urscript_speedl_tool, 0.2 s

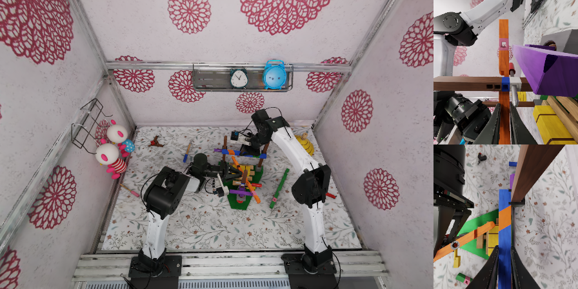R 132 736 530, -50 87 7, 12 -1 99, 18. L 114 750 423, 99 -1 -11, 1 100 0, 17. Camera 909, 1 79 62, 100 -2 0

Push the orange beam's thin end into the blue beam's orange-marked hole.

speedl(in_tool([-0.004, 0.000, -0.001, 0.00, 0.00, 0.00]), a=5) # right
rq_move(255) # right
speedl(in_tool([0.000, 0.000, 0.000, 0.00, 0.00, 0.00]), a=5) # left
rq_move(255) # left
